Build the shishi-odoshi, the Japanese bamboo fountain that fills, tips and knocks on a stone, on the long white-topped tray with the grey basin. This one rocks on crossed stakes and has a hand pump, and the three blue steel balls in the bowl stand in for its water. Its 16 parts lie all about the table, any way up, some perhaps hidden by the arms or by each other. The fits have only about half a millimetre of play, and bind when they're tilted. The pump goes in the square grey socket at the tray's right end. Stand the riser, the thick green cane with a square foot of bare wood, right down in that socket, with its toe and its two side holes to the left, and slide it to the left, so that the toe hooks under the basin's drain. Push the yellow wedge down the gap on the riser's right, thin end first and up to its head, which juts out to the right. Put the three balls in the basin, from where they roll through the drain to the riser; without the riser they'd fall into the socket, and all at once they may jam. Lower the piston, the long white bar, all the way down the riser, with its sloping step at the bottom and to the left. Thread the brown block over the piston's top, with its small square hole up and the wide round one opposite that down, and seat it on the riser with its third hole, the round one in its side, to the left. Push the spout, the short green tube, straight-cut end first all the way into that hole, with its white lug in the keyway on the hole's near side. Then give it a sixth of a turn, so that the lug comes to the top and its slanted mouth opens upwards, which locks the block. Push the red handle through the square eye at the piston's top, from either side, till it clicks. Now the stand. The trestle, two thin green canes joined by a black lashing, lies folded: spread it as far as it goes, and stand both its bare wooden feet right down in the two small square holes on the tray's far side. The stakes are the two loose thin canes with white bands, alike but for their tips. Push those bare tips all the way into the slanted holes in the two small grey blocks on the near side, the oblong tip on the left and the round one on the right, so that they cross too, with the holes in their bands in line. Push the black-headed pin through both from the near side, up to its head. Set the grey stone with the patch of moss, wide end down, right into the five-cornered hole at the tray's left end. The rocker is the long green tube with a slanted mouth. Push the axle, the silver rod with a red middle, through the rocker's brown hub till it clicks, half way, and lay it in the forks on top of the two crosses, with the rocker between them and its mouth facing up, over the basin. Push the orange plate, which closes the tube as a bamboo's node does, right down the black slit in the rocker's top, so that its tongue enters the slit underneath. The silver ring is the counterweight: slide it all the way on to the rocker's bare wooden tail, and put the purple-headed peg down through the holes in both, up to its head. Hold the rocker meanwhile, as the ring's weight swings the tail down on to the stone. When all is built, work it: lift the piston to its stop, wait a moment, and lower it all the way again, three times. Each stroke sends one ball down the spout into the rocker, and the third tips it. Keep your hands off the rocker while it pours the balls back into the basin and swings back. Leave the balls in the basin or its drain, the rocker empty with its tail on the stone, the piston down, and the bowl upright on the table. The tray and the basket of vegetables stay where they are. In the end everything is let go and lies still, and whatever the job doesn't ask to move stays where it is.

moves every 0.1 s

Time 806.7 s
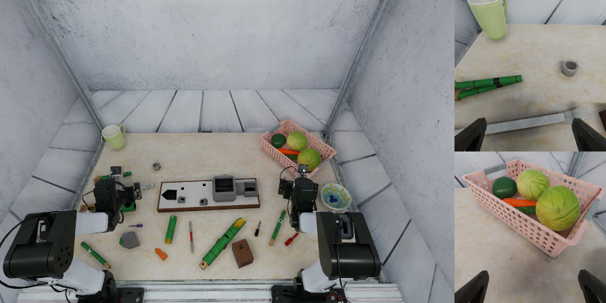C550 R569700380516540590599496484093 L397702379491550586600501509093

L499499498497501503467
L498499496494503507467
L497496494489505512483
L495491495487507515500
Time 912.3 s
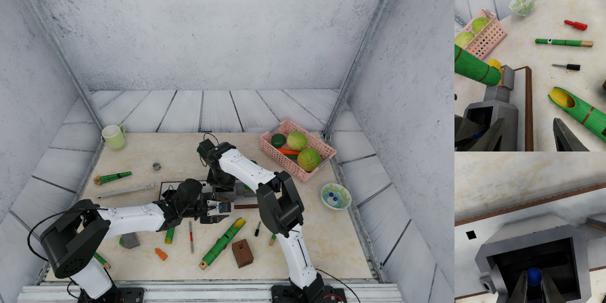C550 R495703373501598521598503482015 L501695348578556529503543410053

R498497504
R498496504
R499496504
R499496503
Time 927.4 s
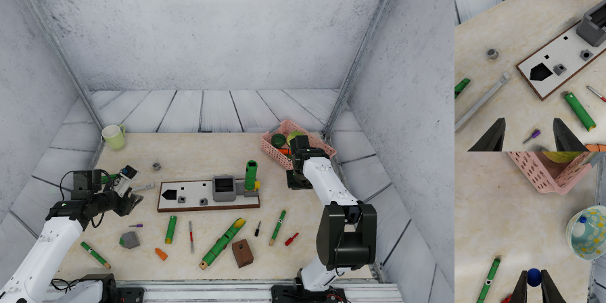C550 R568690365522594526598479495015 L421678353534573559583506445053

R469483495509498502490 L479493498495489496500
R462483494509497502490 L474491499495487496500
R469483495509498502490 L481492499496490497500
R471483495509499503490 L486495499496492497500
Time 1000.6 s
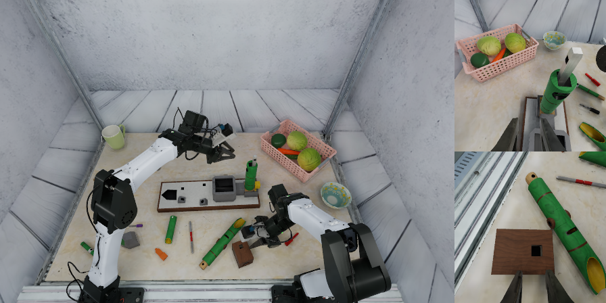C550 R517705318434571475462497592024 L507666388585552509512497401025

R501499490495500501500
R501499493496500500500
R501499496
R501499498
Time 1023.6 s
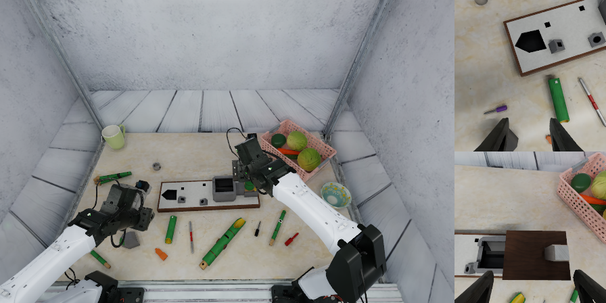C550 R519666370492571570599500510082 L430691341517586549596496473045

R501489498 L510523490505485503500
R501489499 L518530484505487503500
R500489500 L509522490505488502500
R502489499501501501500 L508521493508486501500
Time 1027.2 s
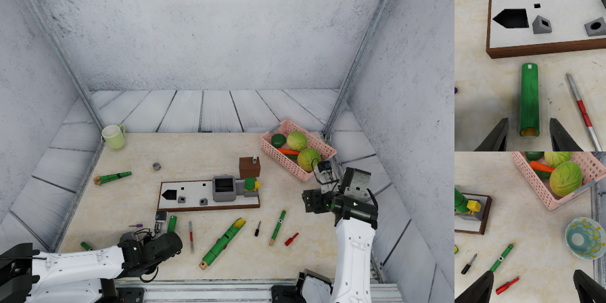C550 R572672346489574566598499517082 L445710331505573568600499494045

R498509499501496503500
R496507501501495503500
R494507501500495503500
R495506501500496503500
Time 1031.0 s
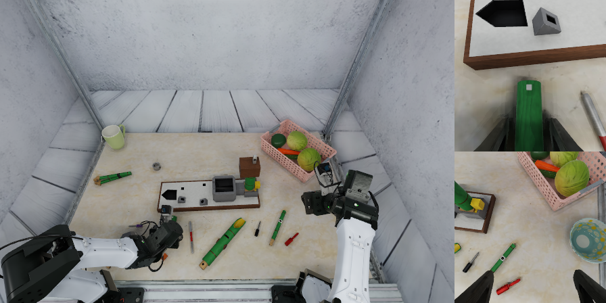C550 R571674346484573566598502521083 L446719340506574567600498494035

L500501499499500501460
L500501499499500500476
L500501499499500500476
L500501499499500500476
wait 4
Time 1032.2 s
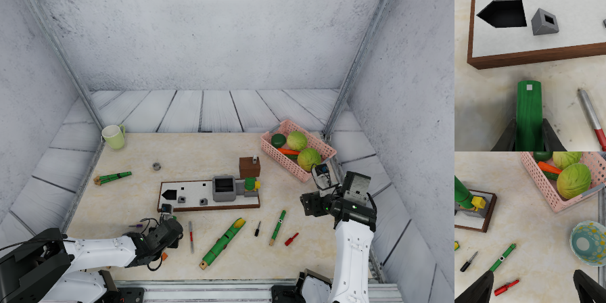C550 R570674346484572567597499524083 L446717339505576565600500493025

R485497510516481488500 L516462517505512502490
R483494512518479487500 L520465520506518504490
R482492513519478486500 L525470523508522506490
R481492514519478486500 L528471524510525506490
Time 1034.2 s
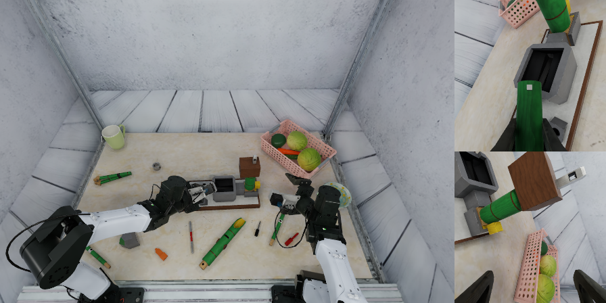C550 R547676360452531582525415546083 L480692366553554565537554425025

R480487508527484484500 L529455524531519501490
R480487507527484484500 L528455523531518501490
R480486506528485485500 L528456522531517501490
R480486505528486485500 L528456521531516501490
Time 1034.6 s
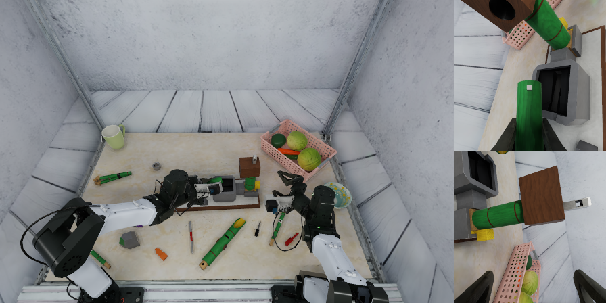C550 R542676363444522580507405531083 L487687371562545565521570432025

R484486502522489489500 L522460516525512499490
R487485500519491491500 L521462513521509498490
R490486499516493493500 L520465510518507497490
R490492499513493494500 L520467510517506497490
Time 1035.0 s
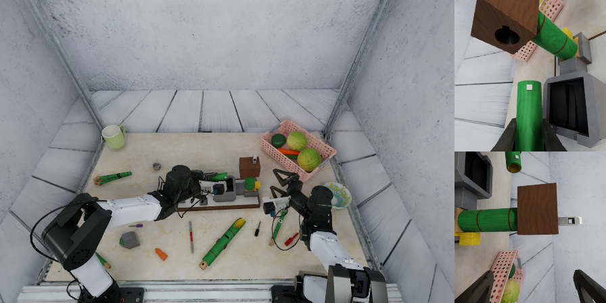C550 R539673365440514579498401516083 L491684374566539564512579440025

R491496498510494495500 L518470508515505497490
R493497497508496496500 L516472506512503496490
R494496496506497498500 L517472504511503495490
R495497496504497498500 L518473503510502495490
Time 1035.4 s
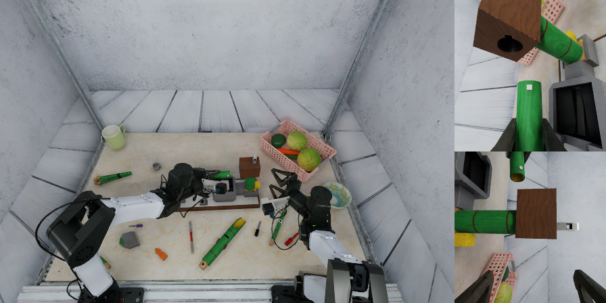C550 R538672365439512578494401511083 L494683375567537564510581443025

R496498497503497499500 L519474503509502495490
R496499497503498499500 L518474503509501495490
R497499497 L514475504509500495490
R498501498 L509477504508500495490
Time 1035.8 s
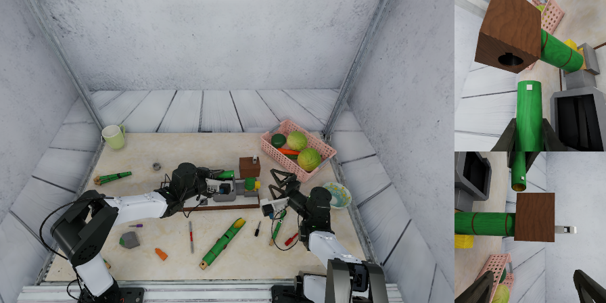C550 R537672364438511577493401508083 L497682375569536563509582444025

L507478504508499495490
L506478505508499495490
L506478505508499495490
L506478504508499495490
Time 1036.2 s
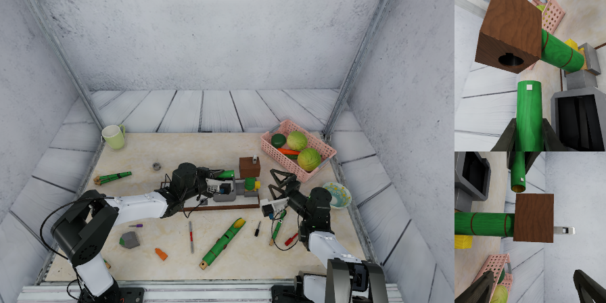C550 R537672364437510577493401507083 L497681375569535564509583445025

L506479504507500495490
L505482503506500496490
L503488502504500497490
L501494501
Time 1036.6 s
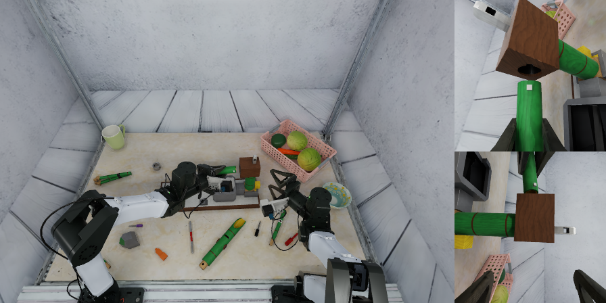C550 R537672364437510577493401508083 L499676376570528566513585450025

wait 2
L499502499
L499502499
L499502499
L499502499
L500502499
L500502499
L499502499
L499502499
L503502499499499498490
L506503498498497496490
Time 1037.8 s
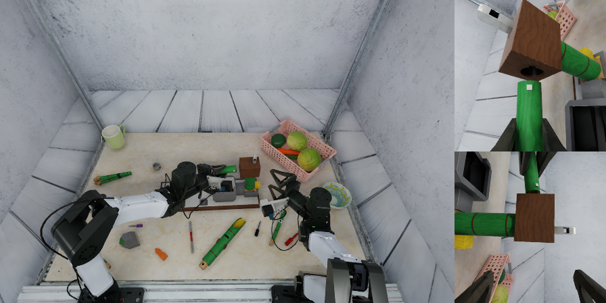C550 R537672364437510577493401508083 L499676376570527566513586450025

L505503499498497496490
L503504500498498497490
L499504502498498498490
L498504502498498498490
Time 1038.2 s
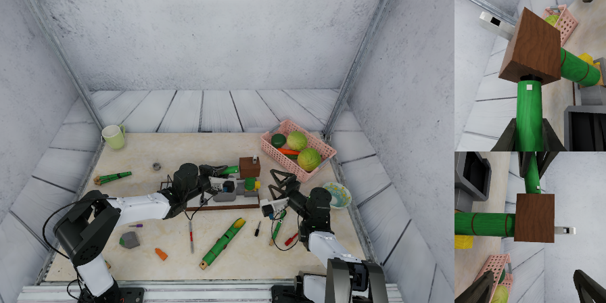C550 R537672364437510577493401508083 L501675375570526566516585450025

L499504502
L500504502
L502504502
L504503501
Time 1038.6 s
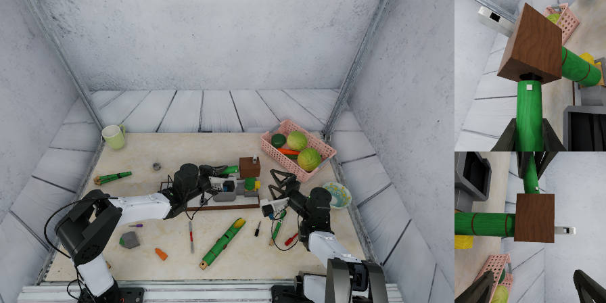C550 R537672364437510577493401508083 L501676376569526567517584449025

L505501500
L506498500
L505496501
L504495502
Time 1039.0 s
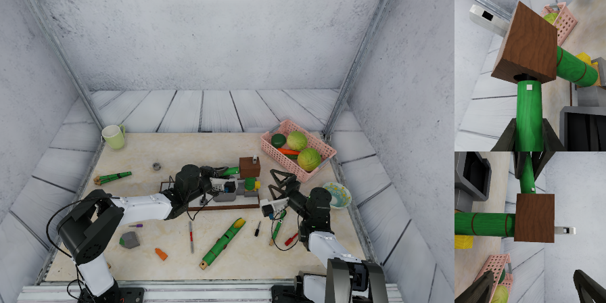C550 R537672364437510577493401508083 L501678376569527567517584448025

L504496502
L504497502
L504498502
L505498501
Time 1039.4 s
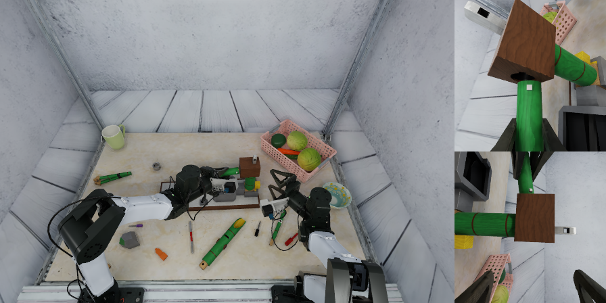C550 R537672364437510577493401508083 L501679376569528567517584448025

L505496501501500500490
L505495501501500501490
L505494501501500502490
L505493502501500504490
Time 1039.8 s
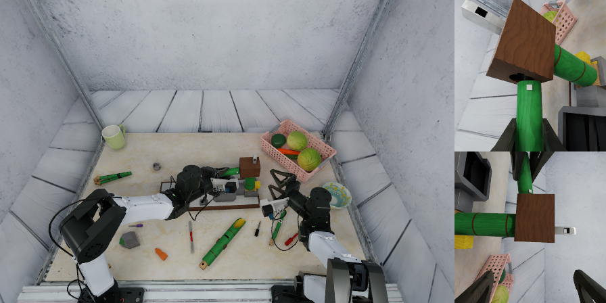C550 R537672364437510577493401508083 L502679376568528567516584448025

L505493501501501504490
L506493500501501504490
L506493499501502503490
L506493498502502502490
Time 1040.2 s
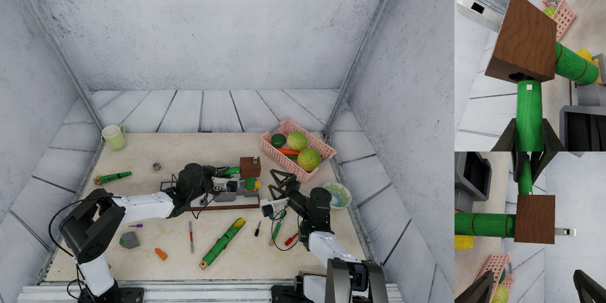C550 R537672364437510577493401508083 L502679377567531568514584448025

L506492497502502501490
L506491497
L506491497
L506490496501503501490
L506490496501503501490
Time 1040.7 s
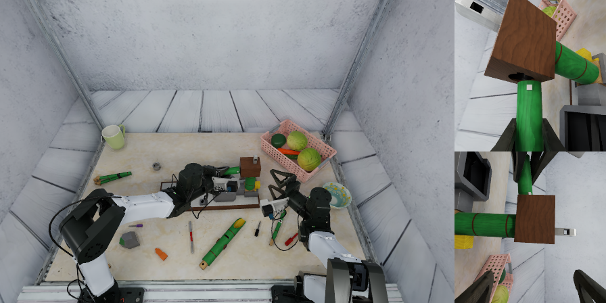C550 R537672364437510577493401508083 L502679377567531568514584448025

L506490496501503501490
L506490496502503500490
L506490496502503500490
L506490496502503500490
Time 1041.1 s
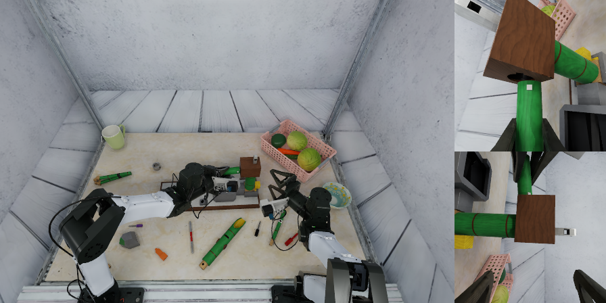C550 R537672364437510577493401508083 L502679377566532568513584448025

L506490496502502499490
L506490496502502499490
L505491496502502498490
L505491497501502498490
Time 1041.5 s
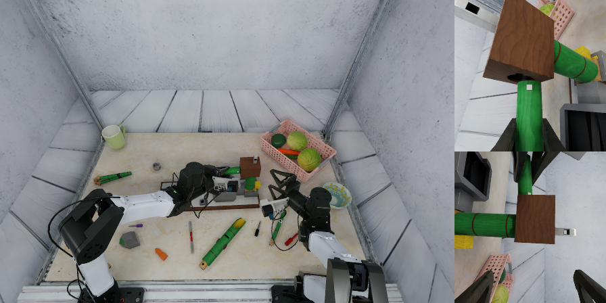C550 R537672364437510577493401508083 L502679377566533568511585448025

L505491497501502497490
L505492497501502497490
L505492497501502497490
L505492498501502497490
L504492498501502497490
L504492498501502497490
L504492498501502497490
L504492498501502497490
L504493498501502497490
L504493498501502497490
L504493498501502497490
L504493498501502498490
L504493498502502498490
L504493498502502498490
L504493498502502498490
L502494499501501498490
L501496499
L499497500501501499490
L497499500500500500490
L496501501
L494502501499499501490
L491502501
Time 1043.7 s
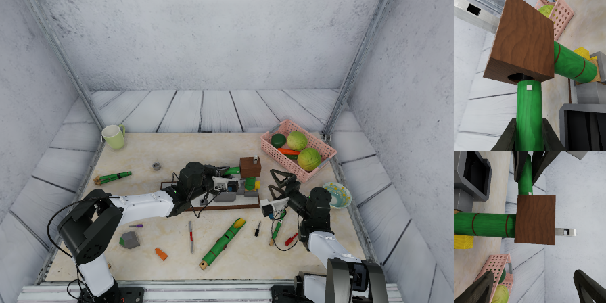C550 R537672364437510577493401508083 L502678377566533567511584447025

L489501501500500500490
L487502501
L485504502
L482506503
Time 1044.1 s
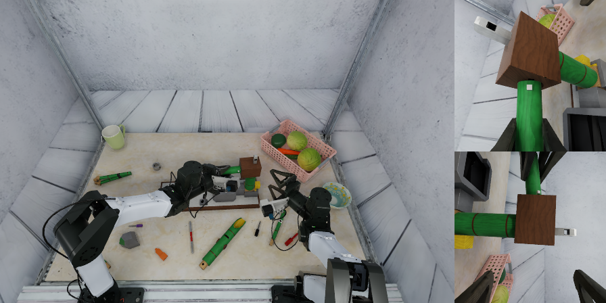C550 R537672364437510577493401508083 L503675375569530565512585448026

L478512506499496503490
L479514507499496503490
L479517509498494504490
L479521510498494505490
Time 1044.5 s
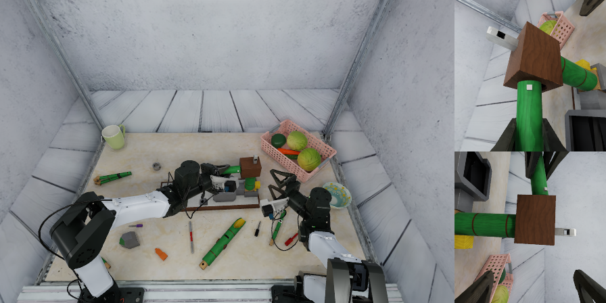C550 R537672364437510577493401508083 L502673374572528564512585449025

L479522510498493506490
L479522510498493506490
L479521511498493506490
L480522511497493506490
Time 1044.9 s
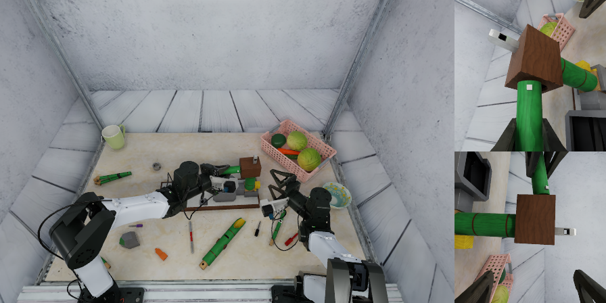C550 R537672364437510577493401508083 L502672374572527564513585450025

L483522510497493506490
L485520508497494506490
L490516506497495505490
L494513504497497504490
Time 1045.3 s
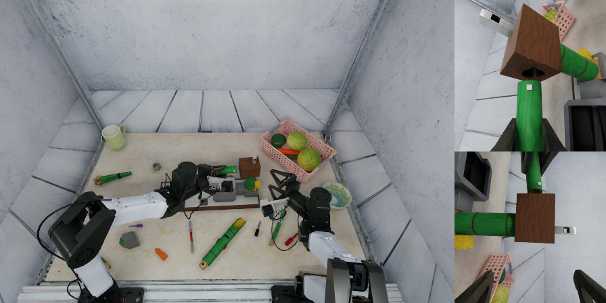C550 R537672364437510577493401508083 L499675375569529566512585450026

L496511502497498503490
L498509501498499502490
L500506500
L500505500
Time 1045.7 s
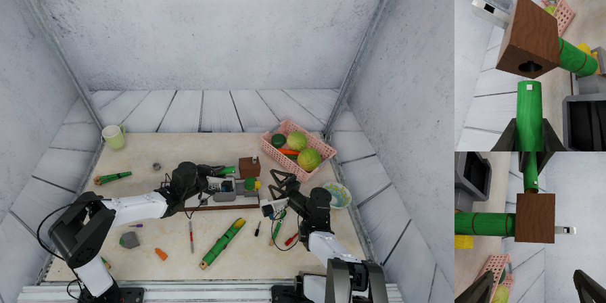C550 R537672364437510577493401508083 L498676376567531567512585449026

L501504500
L501504500
L501504500
L501503500
L501503500
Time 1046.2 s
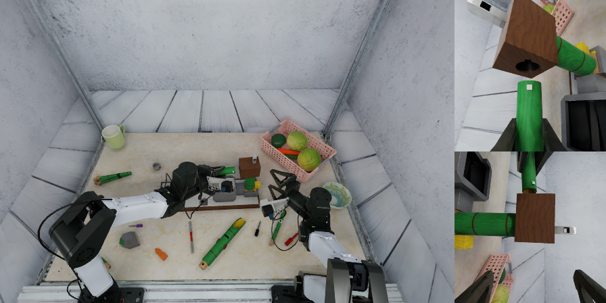C550 R537672364437510577493401508083 L498677376567532567511585448026

hold
hold
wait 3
L503498498501499499490
L505497497
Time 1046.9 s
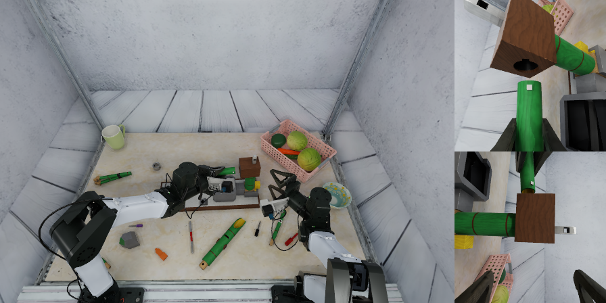C550 R537672364437510577493401508083 L498678376567532567511585448026

L507496496501497498490
L509494496502496497490
L508494496502497497490
L506495497501498497490
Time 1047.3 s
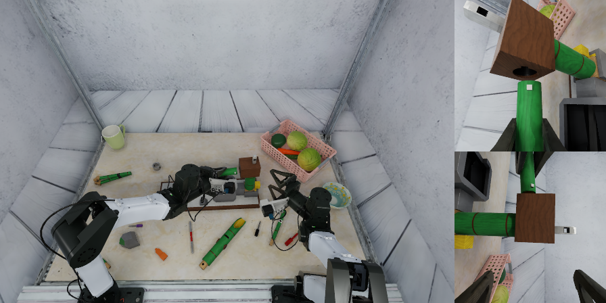C550 R537672364437510577493401508083 L499677375566531569513585449026

L502495500501498497490
L502496500
L502497499
L502497499
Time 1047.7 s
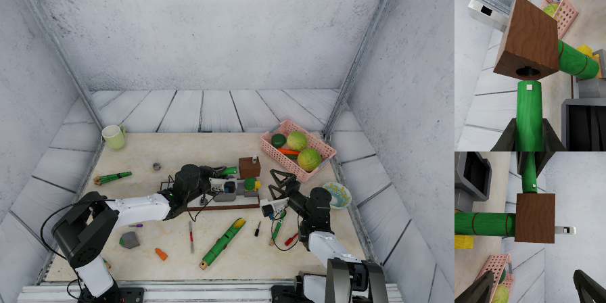C550 R537672364437510577493401508083 L499677375565530570514585450026

L502498498
L502498498
hold
hold
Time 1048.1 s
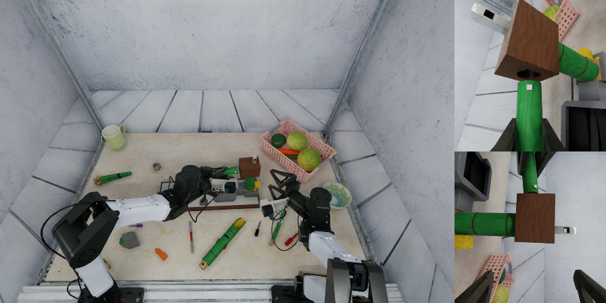C550 R537672364437510577493401508083 L500676375565529570515585450026

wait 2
L501499500500500497490
L502499500500500494490
L502499500500501494490
L502499500500501496490
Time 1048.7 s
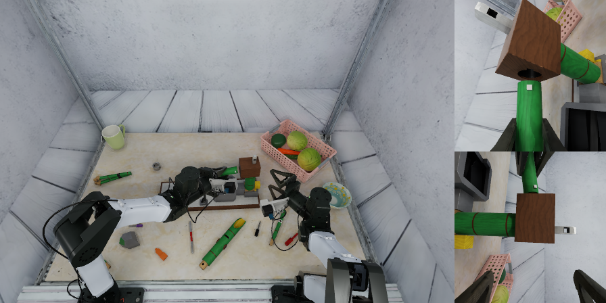C550 R537672364437510577493401508083 L500677375566527570519585450026

L503497500
L504496500
L505497500
L506498500
